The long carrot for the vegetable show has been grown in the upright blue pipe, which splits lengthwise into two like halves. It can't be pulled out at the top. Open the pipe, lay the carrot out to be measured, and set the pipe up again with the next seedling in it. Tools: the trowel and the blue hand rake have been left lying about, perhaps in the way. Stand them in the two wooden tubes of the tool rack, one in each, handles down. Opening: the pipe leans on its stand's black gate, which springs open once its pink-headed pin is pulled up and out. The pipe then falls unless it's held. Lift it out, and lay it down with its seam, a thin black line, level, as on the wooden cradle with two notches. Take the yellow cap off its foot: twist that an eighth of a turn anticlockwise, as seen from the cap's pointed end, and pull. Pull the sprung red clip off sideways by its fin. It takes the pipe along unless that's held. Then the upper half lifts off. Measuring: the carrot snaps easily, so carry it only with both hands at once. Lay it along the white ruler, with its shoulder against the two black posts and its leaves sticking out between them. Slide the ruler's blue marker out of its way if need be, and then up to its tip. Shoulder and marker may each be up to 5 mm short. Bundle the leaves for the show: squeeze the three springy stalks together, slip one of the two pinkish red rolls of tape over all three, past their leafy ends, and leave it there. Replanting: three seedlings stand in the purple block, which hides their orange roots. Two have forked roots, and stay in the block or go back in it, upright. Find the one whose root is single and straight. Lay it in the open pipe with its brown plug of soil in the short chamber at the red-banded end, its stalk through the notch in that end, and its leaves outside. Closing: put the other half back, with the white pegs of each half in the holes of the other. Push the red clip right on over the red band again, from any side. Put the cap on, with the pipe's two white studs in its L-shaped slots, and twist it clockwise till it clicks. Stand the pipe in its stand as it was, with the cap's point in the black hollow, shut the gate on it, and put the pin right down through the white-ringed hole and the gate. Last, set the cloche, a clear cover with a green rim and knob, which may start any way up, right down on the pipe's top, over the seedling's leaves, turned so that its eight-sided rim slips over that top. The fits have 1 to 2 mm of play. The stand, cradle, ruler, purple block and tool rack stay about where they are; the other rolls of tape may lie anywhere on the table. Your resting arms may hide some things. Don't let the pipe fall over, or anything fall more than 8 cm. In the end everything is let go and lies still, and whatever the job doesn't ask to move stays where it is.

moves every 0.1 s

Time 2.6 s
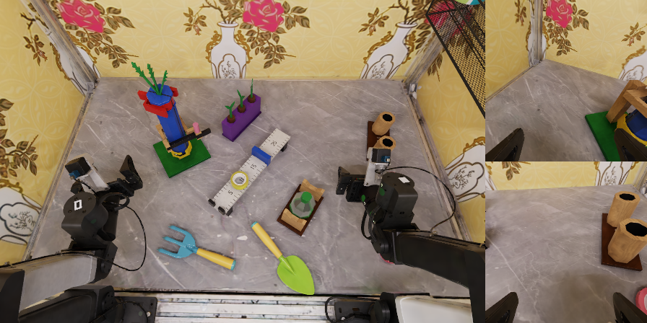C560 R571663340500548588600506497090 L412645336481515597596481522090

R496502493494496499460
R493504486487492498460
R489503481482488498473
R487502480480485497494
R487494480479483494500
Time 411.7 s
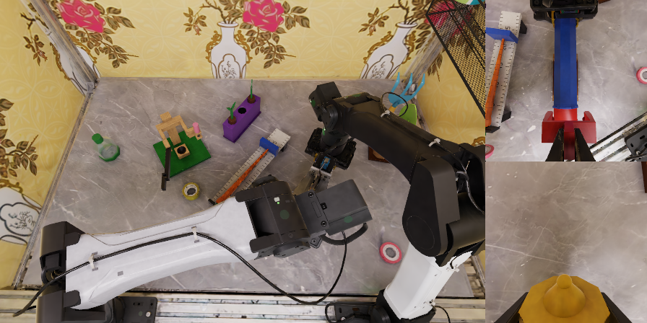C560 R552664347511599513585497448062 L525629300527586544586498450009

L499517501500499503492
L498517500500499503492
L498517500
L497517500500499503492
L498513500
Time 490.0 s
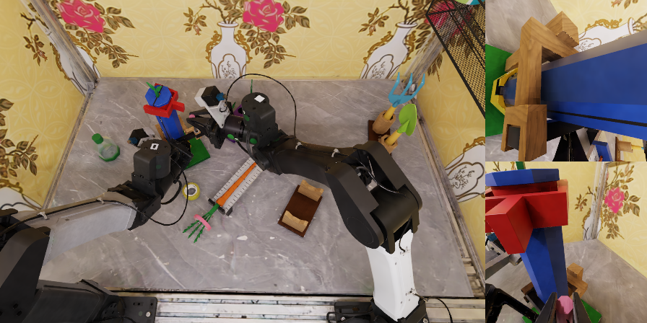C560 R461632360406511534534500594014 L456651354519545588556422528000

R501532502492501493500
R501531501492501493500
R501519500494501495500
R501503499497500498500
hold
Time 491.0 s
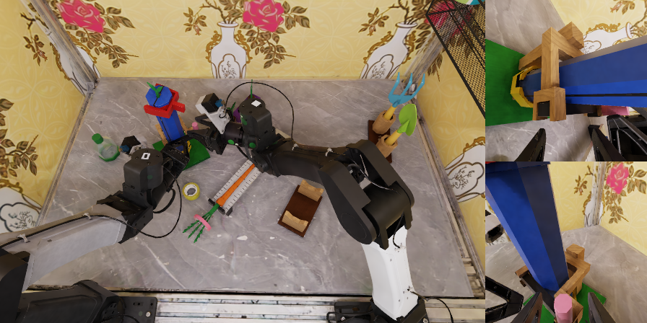C560 R461641360408519533535506594043 L452648347518543589556422527055

R510480496504500503500 L489495462500508504532
R511478496504500503500 L491502466499508505513
R517459493507500505500 L484507474497508511500
R523447489508499507500 L478513481496508516500
R520445491509499507500 L482515484495508515500
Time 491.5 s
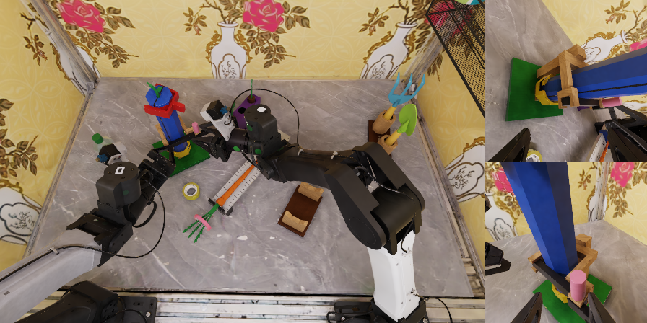C560 R465642355407521531533508594043 L442645339513542590563427525077

R520435491511497511500 L481515484496509517500
R520431488512494513500 L479514485496509518500
R517442488510495512500 L484512487497509515500
R517442489509495512500 L484504493501509515500
R518442489509496513500 L482497498505509517500
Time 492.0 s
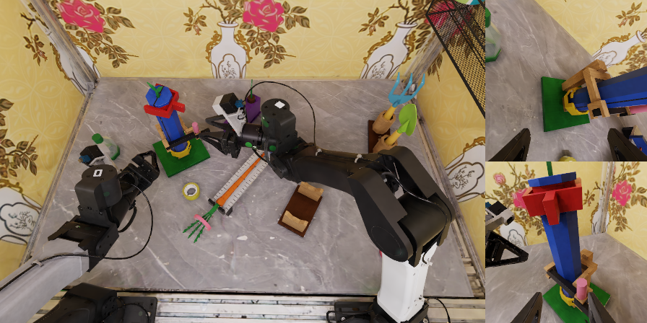C560 R470632352405513527528507596043 L431646337504545589576440526077

R516449490508497511500 L486497499505509514500
R512454494508498509500 L484498502505509515500
R508459498508499508500 L482501506504510517500
R506465499508500506500 L484503506503509515500
R506466500508501506500 L484509508501509516500
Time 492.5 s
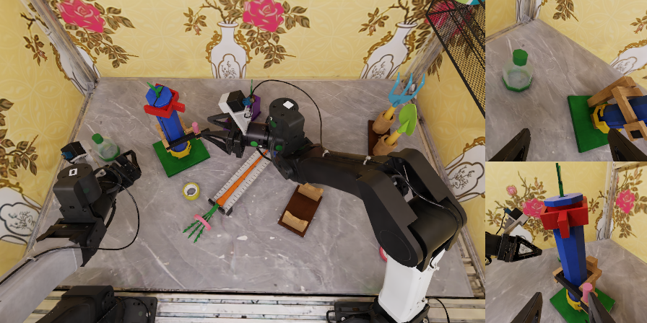C560 R473627349403508524524509597043 L415646339492543590587458527077

R507467501508501505500 L484511511500510517500
R507467501508501505500 L481512513499509517500
R506468501508501505500 L480512516499508516500
R506468501508501505500 L481507521501509516500
R506468501508501505500 L480504525502509516500
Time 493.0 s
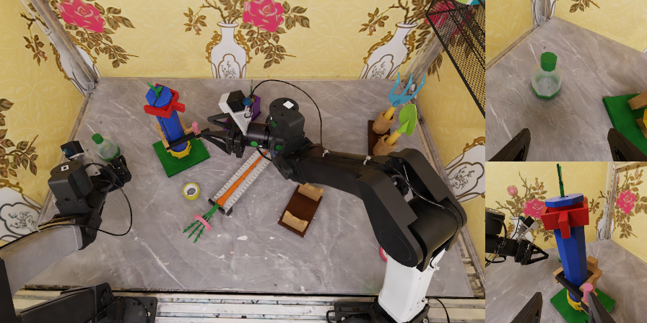C560 R473627349403508523524509597043 L402657343483549585593479531077

R506468501508501505500 L488497522504509512500
R507468501508502505500 L492496519503509511500
R507468502508502505500 L495497517503508509500
R506470501507502505500 L494501516501507508500
R505476501506501504500 L500500512501507505500
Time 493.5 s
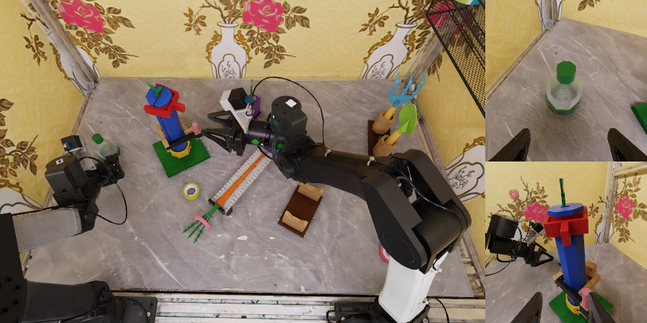C560 R473624349403506524524507597043 L395660348478550584595492530077

R504479501505501503500 L501498510502507504500
R504480501505501503500 L501497510502506504500
R504479501505501503500 L500500510502506504500
R504480501505501503500 L501500510501506503500
R504479501505501503500 L501499509502506503500
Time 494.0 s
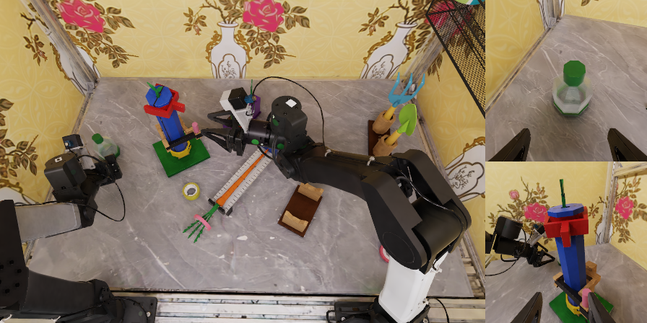C560 R473624349403505524524507597043 L392662349476551583596498529077

R504479502505501503500 L502498510502505502500
R504479501505501503500 L502499509502505502500
R504479501505501503500 L503499508502505502500
R504479502505501503500 L504497507503505501500
R504480502505501503500 L506496507503505500500
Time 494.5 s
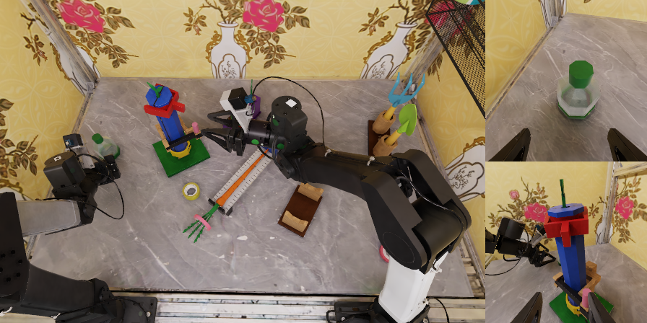C560 R473624349403505523524507597043 L390664350475552582596501529077

R504480502505501503500 L507495507503505500500
R504480502505501503500 L508495507503505500500
R504479502505502503500 L508495506503505499500
R504479502505502503500 L508496506503505499500
R504480501505501503500 L508496506503505499500
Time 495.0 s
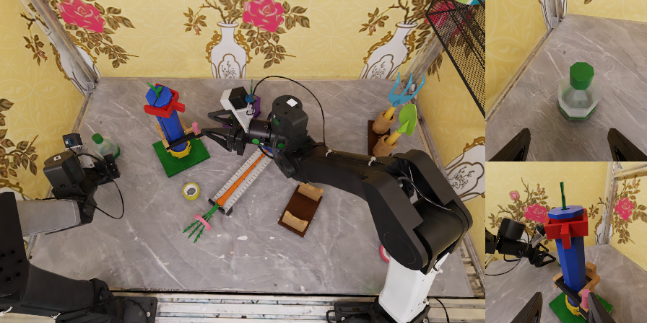C560 R473623349403505524524506597043 L390663350474551582596502529077

R503482501505501503500 L508496506503505499500
R503484502504501503500 L509496506503505499500
R503484501504501502500 L509496506503505499500
R503485501504501502500 L508496505503505499500
R503485501504501502500 L507497505502505499500
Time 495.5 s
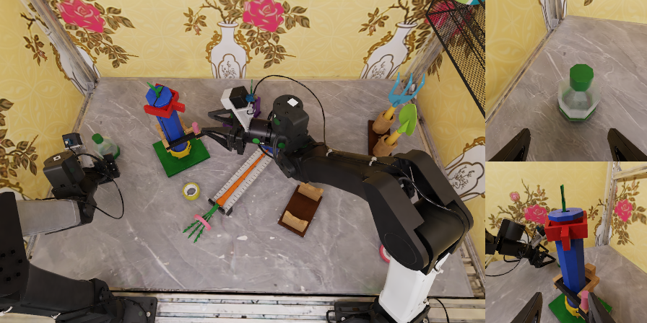C560 R473623349403504524524506597043 L390663350474551582596502529077

R503485501504501502500 L508497505502505499500
R503485501504501502500 L508497505502504499500
R503485501504501502500 L508498504502504499500
R502486501504501502500 L508498504502504499500
R501490501503501502500 L507498504502504499500
R500495501 L508498504502504499500
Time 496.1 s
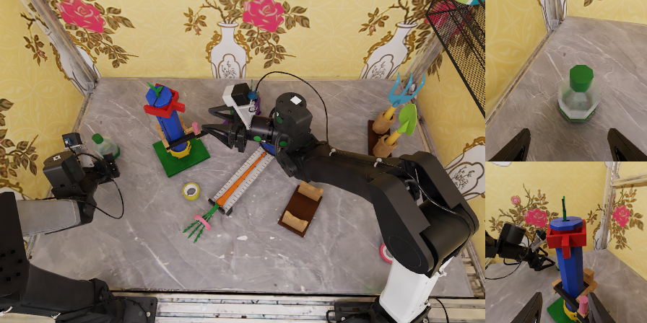C560 R474619349403502524524504597043 L390663350474550582596502529077

R500498501 L508498504502504499500
L508498504502504499500
L507498504502504499500
L508498504502504499500
L507499503502504499500
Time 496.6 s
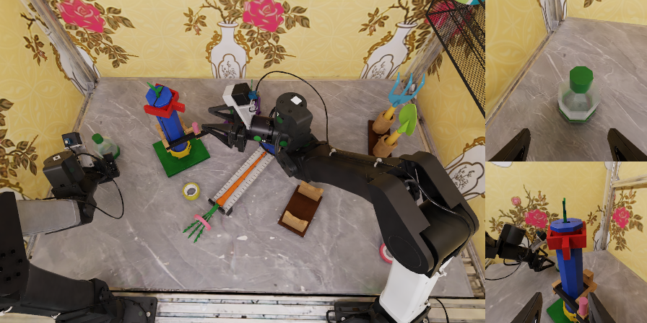C560 R474619349403502524524503597043 L390663351474550583596502529077

L507499503501504499500
L507500503501504499500
L507500503501504499500
L507500502501504498500
L507499502501504499500
L507499503501504499500
L507499503501504499500
L507499502501504499500
L507504513500504498500
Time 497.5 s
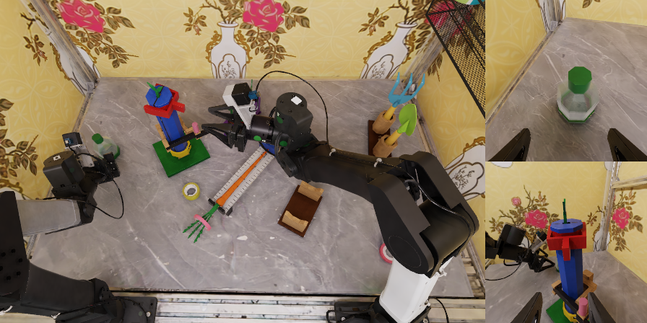C560 R474619349403501524524503597043 L390663351475550583596502528077

L508509523499505498500
L507511529499505498500
L508510526499505498500
L508506517500505498500
L506505514501504498500
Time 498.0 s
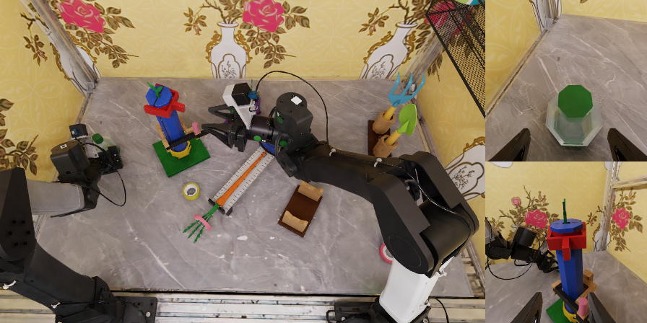C560 R474619349403501524524503597043 L389667359476552582596502527077

L506506513500504498500
L505506514500504498500
L506503511501504498500
L507503509501504498500
L507504508500504498500
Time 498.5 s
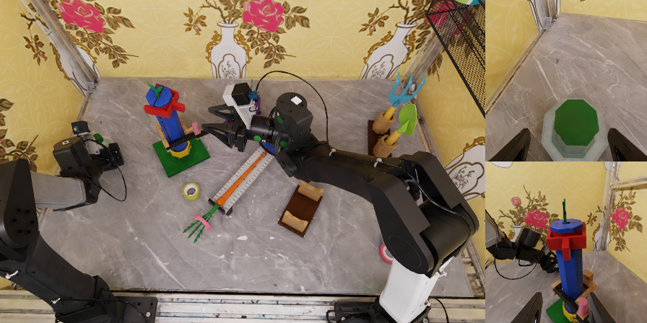C560 R474619349403501524524503597043 L388669363477552582596502526077

L506504510500503499500
L506504511500503499500
L506505508500503498500
L507505505500503498500
L508504503500503498500
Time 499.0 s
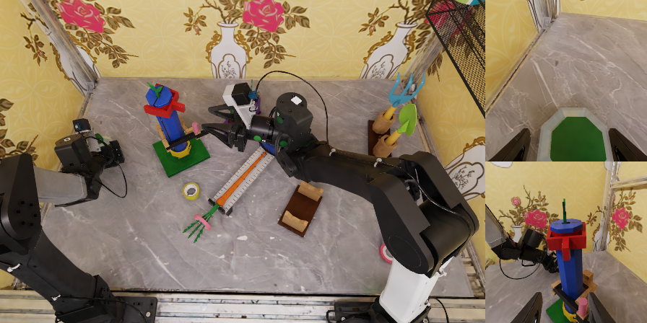C560 R474619349403501524524503597043 L388670365477553582596502526077

L508502503500503499500
L508501503500503499500
L507501503501503499500
L508501503500503499500
L508501503500503499500
L508501503500503499500
L508502502500503498500
L508502502500503498500
L507502502500503499500
L507502502500503499500
L507502501500503499500
L507502502500503499500
L506502502500503498500
L506502502500503498500
L506502502500503499500
L506502501
L506502501
L506502501
L506502501
L506502501
L506502501
L506502501
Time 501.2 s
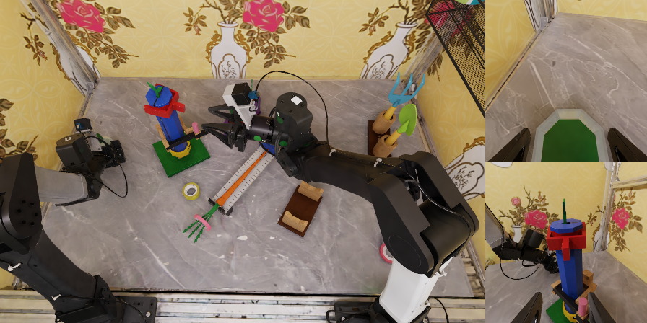C560 R474619349403501524524503597043 L389670366478553582597501525077

L504501501
L502501500
hold
hold
hold
L500500500500500499495
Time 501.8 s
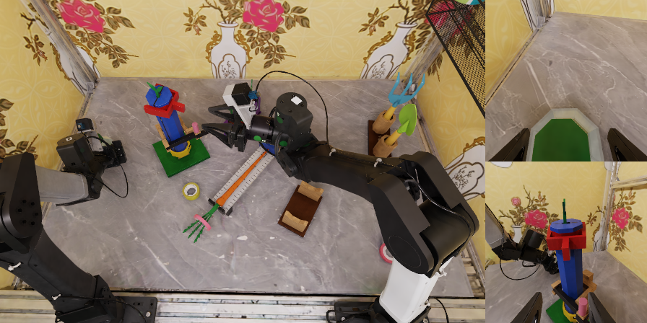C560 R474619349403501524524503597043 L390670366480553582597501523076

L500500500500500499495
L500500500500500500492
L500500500500500500492
L500500499500500500492
L500500499500500500492
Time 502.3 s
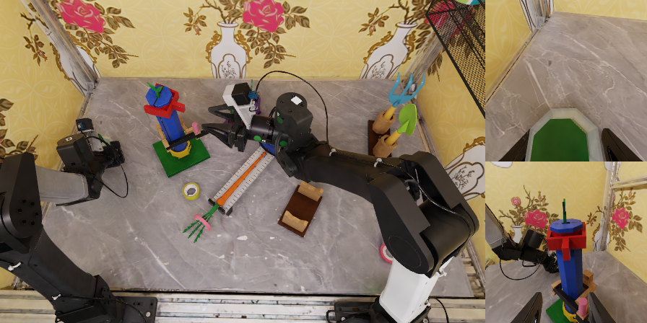C560 R474619349403501524524503597043 L390670366480553583597501523063

L500500500500500500492
L500500500500500500492
L500500499500500500492
L500500499500500500492
L500500499500500500495
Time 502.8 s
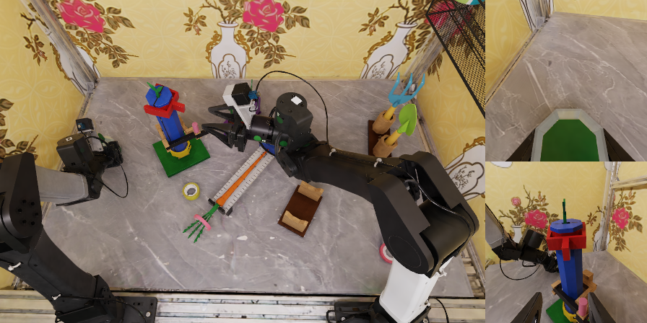C560 R474619349403501524524503597043 L390670366480553583597501523056

L500500499500500500495
L500500499500500500506
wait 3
L499492498501499500500
L499484497
L500470493501498501500
L501456490501498502500
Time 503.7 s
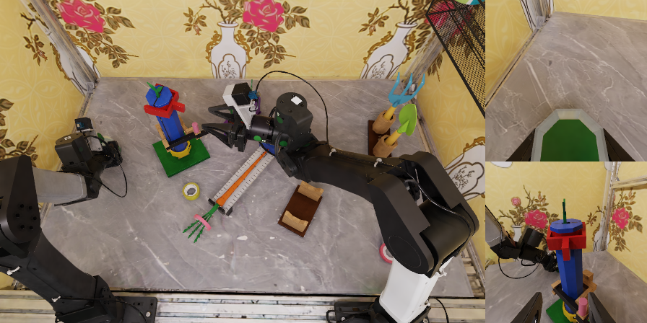C560 R474619349403501524524503597043 L390667365480553582597501523056

L504441485500498502500
L508435480498498502500
L511434477496499502500
L512433478496499502500
L513433480496500502500
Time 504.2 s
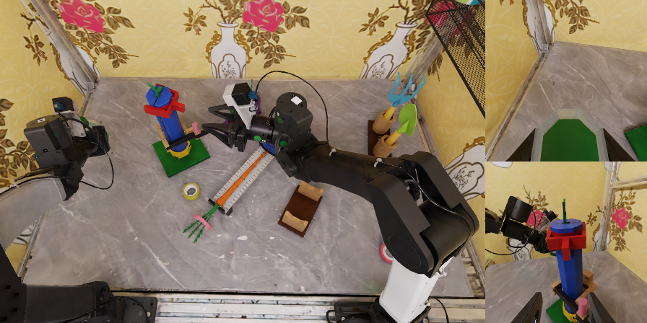C560 R474619349403501524524503597043 L394640360480550584598502522056

L516435480495501502500
L520437482495503502500
L523437483495503503500
L527437485495505503500
L529437487496505503500
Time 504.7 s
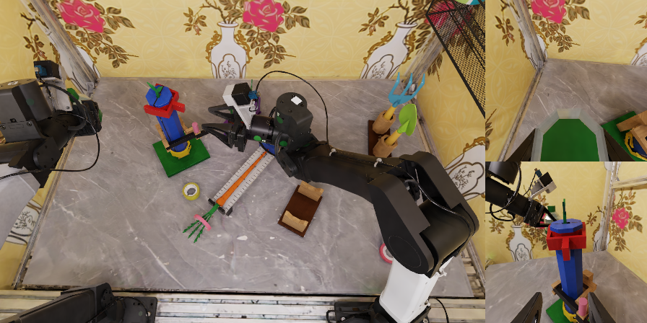C560 R474619349403501524524503597043 L405613358486550585599505514056

L530437488496506503500
L531438488496506503500
L534441489497507503500
L536447491497508502500
L537465492496508502500
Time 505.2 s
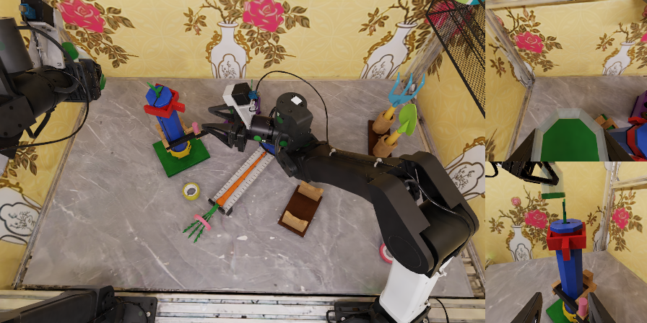C560 R474619349403501524524503597043 L421585357497547588600507500056

L536478492496508502500
L534485492496508502500
L523489493497505502500
L522484497502505501500
L524482498505505501500
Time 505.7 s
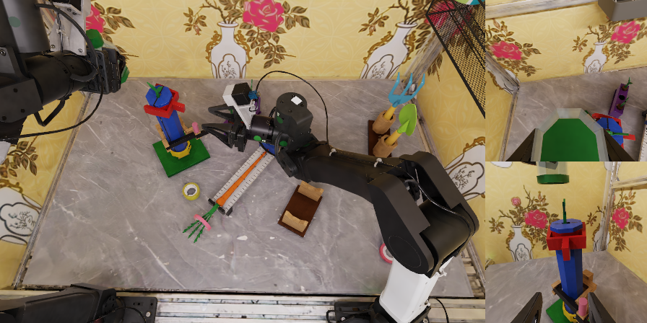C560 R474619349403501524524503597043 L435580356508550586599508486056

L530477501508506500500
L532473504510507500500
L519474504509504499500
L516481504508502499500
L514489503507501499500
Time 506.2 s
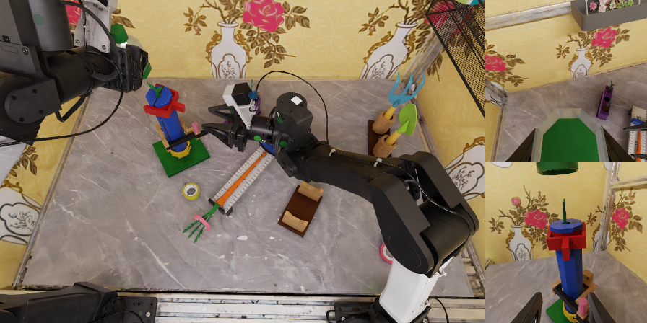C560 R474619349403501524524503597043 L446578356517547587597508477056

L516493502507501500500
L511500502504500500500
L504502500503499499500
L501500500503499499500
L500499499502499499500
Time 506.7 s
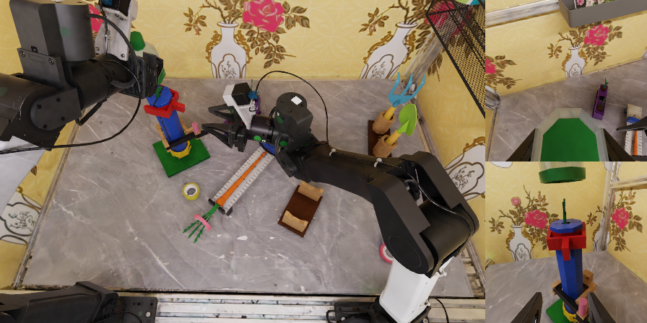C560 R474619349403501524524503597043 L451583357520548586596509473056

L501496497503499498500
L501495497503499498500
L502497496503500498500
L501494496503500498500
L500490496504499498500
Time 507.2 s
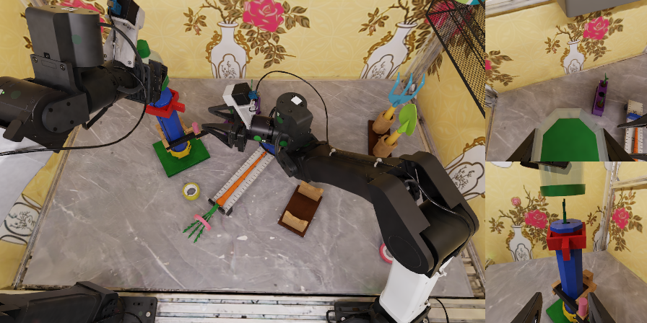C560 R474619349403501524524503597043 L452586357520550584596509472056

L499486496505499498500
L499486496505499498500
L499486496505499498500
L498486496505499498500
L498486496505498498500
L498486495504498498500
L498486495504498498500
L498486495504499498500
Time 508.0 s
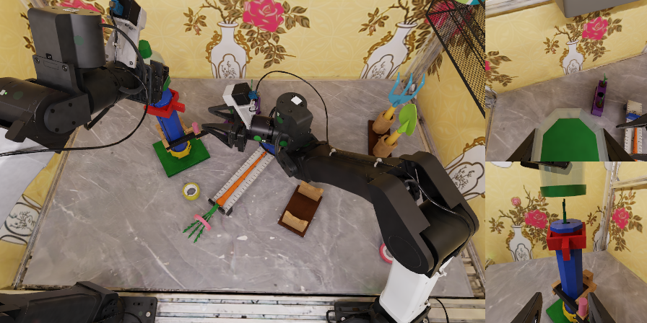C560 R474619349403501524524503597043 L453586357520550584595509472056

L498486495504499498500
L498485495504499498500
L497485495504498498500
L497486496504498498500
L497485495505498498500
L497485495504499498500
L498486495504499498500
L498486495504499498500
L497486496504498498500
L497485496504498498500
L497485495505498498500
L497485495504498498500
L497486495504499498500
L498485495504499498500
L498485495504499498500
L497485495505498498500
L497492497505498497500
L497498499505498497500
L497497499505498497500
L497494500505498497500
L496490500507498497500
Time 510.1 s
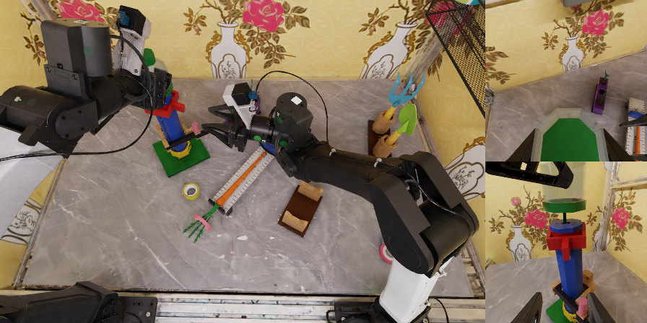C560 R474619349403501524524503597043 L453591357520551584595509472056

L496491499507498496500
L496490498506498497500
L497488498506499497500
L497486498506499497500
L496490498506499497500
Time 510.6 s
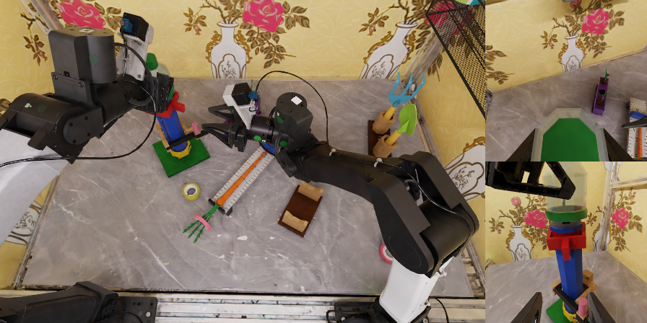C560 R474619349403501524524503597043 L453594358520550584595509471056

L496491498506498497500
L496489497506498497500
L495484498506498497500
L495481498506498497500
L495481497506498497500
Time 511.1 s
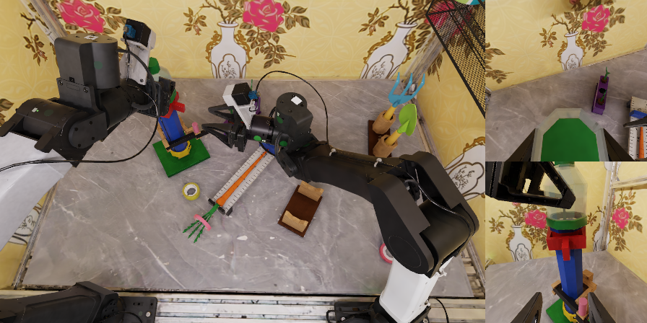C560 R474619349403501524524503597043 L453596358521550584595509471056

L495481497506498497500
L495481497506498497500
L495482497506498497500
L495482497505498497500
L495483497505498497500
L495483497505498497500
L495483497505498497500
L495483497505498497500
L495483497505498497500
L495483497505498497500
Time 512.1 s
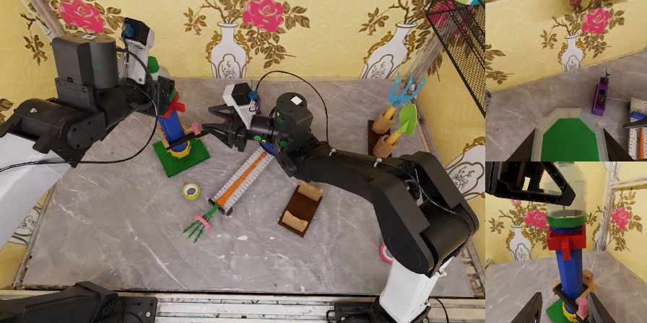C560 R474619349403501524524503597043 L453595358521549585595509472056

L496485497505498497500
L497489499503499498500
L499496500
hold
hold
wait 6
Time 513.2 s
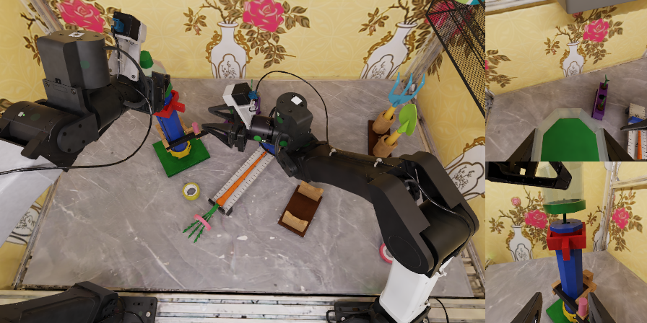C560 R474619349403501524524503597043 L452591357521545587596508473056

L500504502
L499507502
L499509502
L499512503499499501500
L499513503
L498511503
L499509502
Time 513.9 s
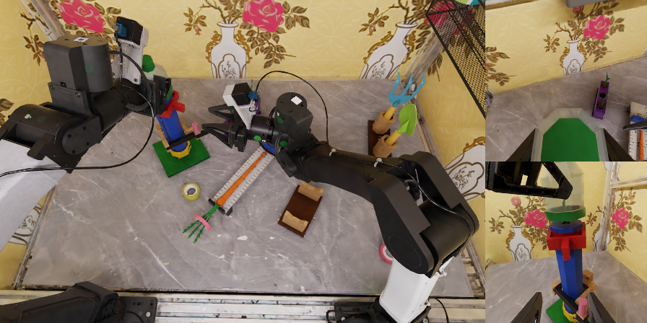C560 R474619349403501524524503597043 L452594357521546586596508473056

L499506502
L499504502
L499503502
L499504501
L499504501
L499504501
L499504501
L499505501
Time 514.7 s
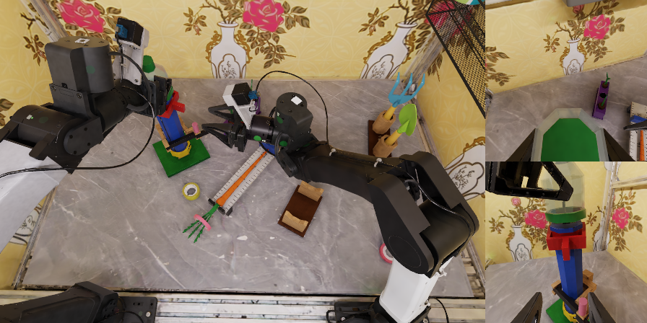C560 R474619349403501524524503597043 L452595357521546587596508473056

L499504501
L499504501
L499503501
L499503501
L499503501
L499503501
